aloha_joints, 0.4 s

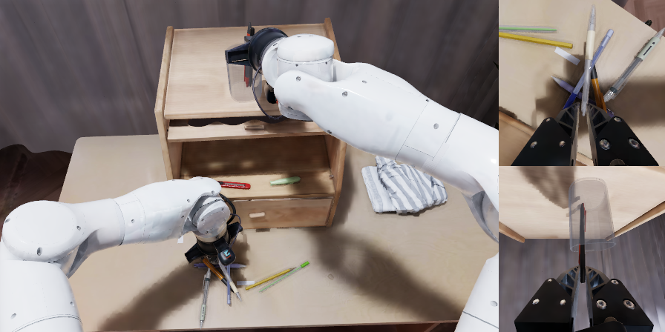R joints 28 -62 -14 -84 -46 -18 42, 649 1 508, 88 26 -40, -25 97 7, 7. L joints 5 -62 29 -82 -3 -3 -59, 414 100 24, -5 -4 -100, -55 83 -1, 8. Camera 9 -3 983, 58 2 -81, 0 -100 -3
[0.082, -1.090, 0.499, -1.438, -0.047, -0.059, -1.023, 0.09, 0.491, -1.090, -0.245, -1.473, -0.807, -0.308, 0.740, 0.08]

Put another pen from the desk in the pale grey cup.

[0.081, -1.091, 0.504, -1.441, -0.045, -0.054, -1.026, 0.00, 0.479, -1.104, -0.234, -1.395, -0.764, -0.364, 0.704, 0.00]
